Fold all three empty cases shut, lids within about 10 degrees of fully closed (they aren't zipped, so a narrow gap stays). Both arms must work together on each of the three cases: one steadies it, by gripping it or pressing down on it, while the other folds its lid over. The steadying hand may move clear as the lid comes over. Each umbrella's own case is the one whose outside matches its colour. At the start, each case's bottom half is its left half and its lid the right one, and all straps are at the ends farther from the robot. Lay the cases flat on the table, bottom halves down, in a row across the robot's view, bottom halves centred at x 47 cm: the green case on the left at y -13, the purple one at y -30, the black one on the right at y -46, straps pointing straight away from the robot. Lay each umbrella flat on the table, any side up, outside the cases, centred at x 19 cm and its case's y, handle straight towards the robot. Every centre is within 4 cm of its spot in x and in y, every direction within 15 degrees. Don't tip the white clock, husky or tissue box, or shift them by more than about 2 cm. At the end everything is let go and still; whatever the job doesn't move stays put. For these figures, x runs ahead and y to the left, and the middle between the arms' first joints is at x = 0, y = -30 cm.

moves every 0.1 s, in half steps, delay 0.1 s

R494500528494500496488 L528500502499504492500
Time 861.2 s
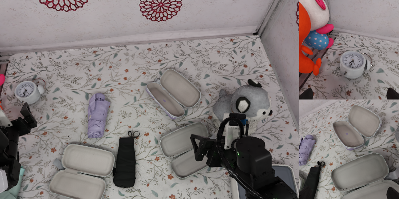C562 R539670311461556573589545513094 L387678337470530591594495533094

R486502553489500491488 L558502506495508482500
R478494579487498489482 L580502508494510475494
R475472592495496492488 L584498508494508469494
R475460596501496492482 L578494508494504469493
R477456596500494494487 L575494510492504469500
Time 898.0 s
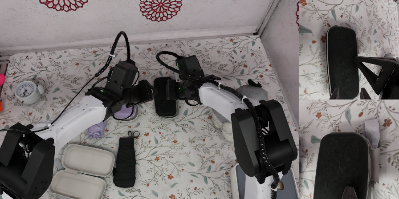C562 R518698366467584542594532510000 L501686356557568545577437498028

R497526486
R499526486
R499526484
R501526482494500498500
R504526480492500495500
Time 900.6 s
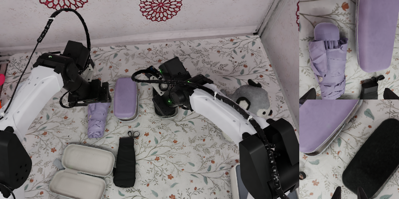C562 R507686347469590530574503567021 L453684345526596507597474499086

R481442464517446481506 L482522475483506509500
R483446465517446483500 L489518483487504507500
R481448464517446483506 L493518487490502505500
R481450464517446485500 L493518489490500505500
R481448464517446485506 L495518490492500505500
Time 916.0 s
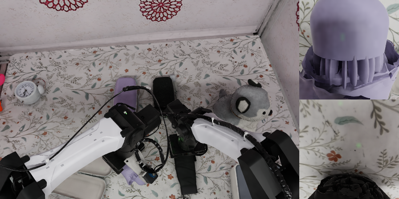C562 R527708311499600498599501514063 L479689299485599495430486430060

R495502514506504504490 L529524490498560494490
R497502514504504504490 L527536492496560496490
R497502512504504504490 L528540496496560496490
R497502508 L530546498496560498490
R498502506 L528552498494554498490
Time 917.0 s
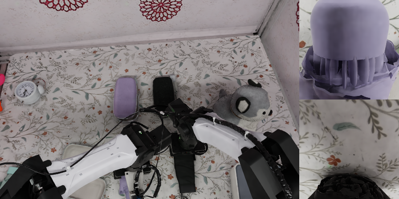C562 R527708312497600499599503511063 L483699294480598501404481482060

L516536501496508496490
L514538501496506498490
L514536499496506498490
L516530499496506498490
L516524499496504498490
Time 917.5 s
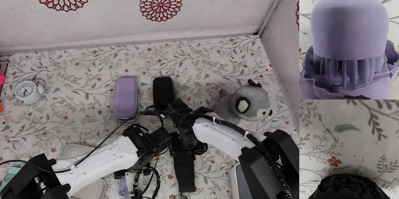C562 R526708313496600500599504511063 L483703294480598502403481486060

L514520499496504496490
L514518499
L514518499
L514514499
L512514499
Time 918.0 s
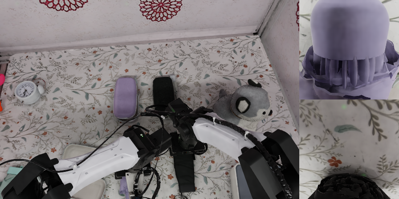C562 R526708313496600500599504511063 L483704294481598502403481487060

L510508497
L510502497
L508498499
L506498498
hold
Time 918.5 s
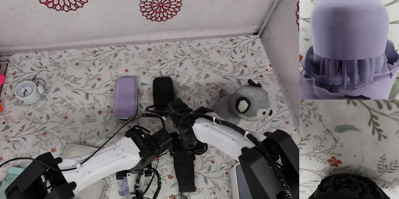C562 R526708313496600500599504511063 L484706294482598501402482488060

L502498502
hold
hold
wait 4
R500500500500500500518 L500500500500500502518
R500500500500500500518 L500500500500500502518
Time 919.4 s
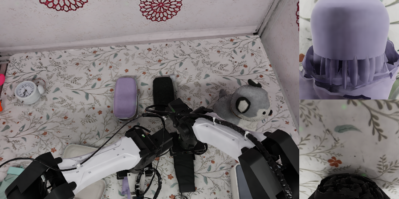C562 R526708313496600500599504511064 L485706294482598500402482488061

R500500500500500500515 L498500500500500502515
L492504495
L490506495
L492506495
R502476500 L496480496
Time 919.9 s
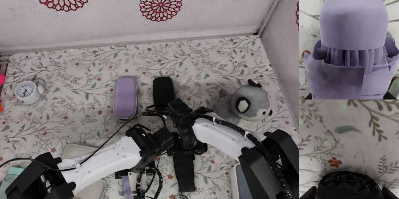C562 R526708313496600500599504511080 L486705295483599501402483488077

R502450500 L502454496
R502424500 L506430498
R500406504 L508416501
R498400502504498502500 L500412496
R496404498502498502500 L496406494
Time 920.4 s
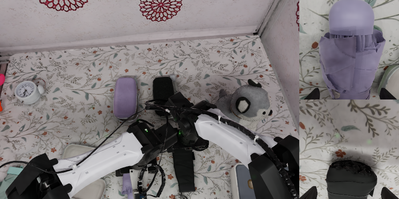C562 R526699314495600502599505511080 L487697295481598500402482489077

R501434492 L491404491504490498500
R503460490 L487402489506482496500
R505480486 L481420487510466495500
R503486490 L477438486512454495500
R478470504506496506489 L477458488515446493500
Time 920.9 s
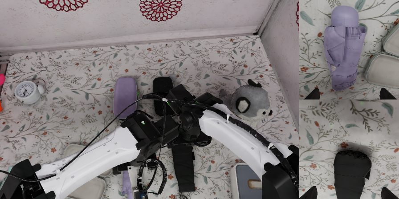C562 R526691314495600501599504511080 L486684294481598500404482481077

R453456516513496513489 L475472488515442493500
R432448529519496519484 L475480488515440493500
R419450530520496524489 L479480490517438489500
R417460534520498526484 L484480495519436487495
R413466537520498528489 L488480499521436486495
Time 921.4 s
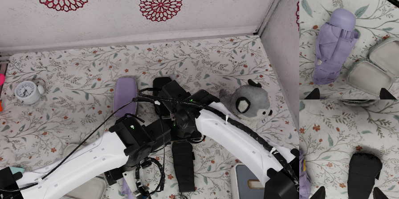C562 R517684316489599507598510515057 L480681290480598500415483451076

R406474543520498530485 L492482501521436484500
R402480547520500530490 L490484503521436484500
R400490548520500530485 L490484503521436484500
R398498548518500529489 L490484505521434484500
R398498548518500531484 L489486507521434484500
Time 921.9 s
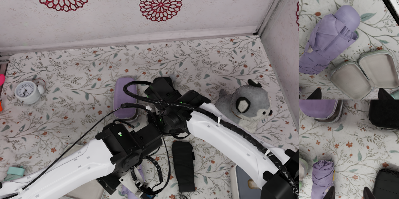C562 R503680321474595517595523519033 L476680287483598502436490424072

R394494552519500534490 L489488507521434484500
R392490552519500534485 L489488507521434484495
R390488554519498536490 L489488507521434482495
R390486554519498536485 L489488509521434482500
R392486552517498535490 L489488509521434482500
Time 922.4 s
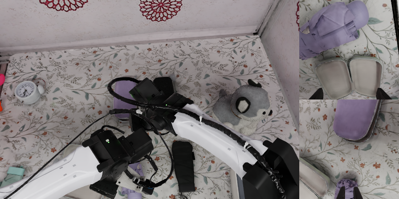C562 R487681327459588524591536522006 L471680285485599503467498406068

R417486542514500529500 L491490511521434482500
R442486530510500521500 L491492511519434481500
R464488521509500515500 L491492511519434481500
R473490518507500511500 L491492511519434481500
R475492516507500509500 L491492509520434479494
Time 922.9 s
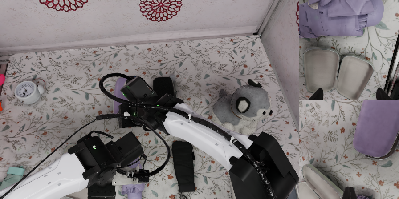C562 R478680331451583527587544524000 L466680283488599505502505400068

R477494514505500508500 L491492509520434479494
R481496511506500506500 L491492509520434479500
R487498507 L491492511520434479500
R494498504 L491494511520434479500
L491494511520434479500
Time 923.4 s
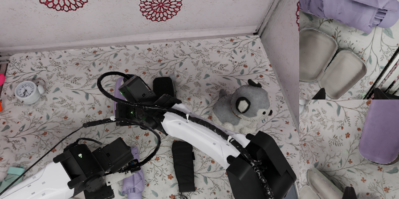C562 R475679333448580530585546525000 L462680280491599507537510408062

L493494512518434479500
L493494512518434477500
L493496512518434477495
L491496509518434477495
L493496512518434477500
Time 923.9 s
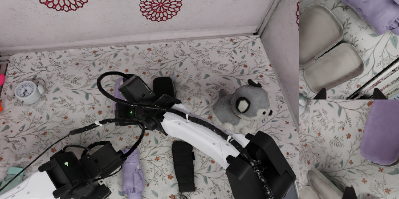C562 R475679333447580530585547525000 L458681278494599509567511427059

L493496512516434477500
L493496512516434477500
L493496512516434477500
L493496512516434477500
L491496511516434477500
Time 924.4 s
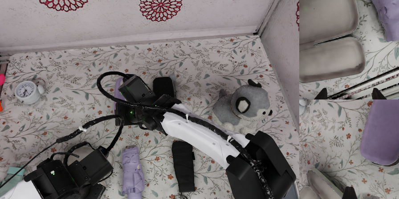C562 R475679333447580530585547525000 L454682275497599511589508456058

L491498511516434477495
L491498511514434477495
L491498511514434477500
L491496513514434477500
L491498511514434477500
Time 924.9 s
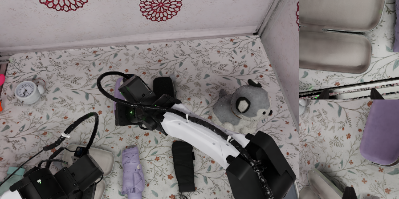C562 R475679333447580530585547525000 L450683273500599513599502487053

L491498511514434477500
L489498509514434477500
L489498511514434477500
L489498511514434477495
L489498511512434477495
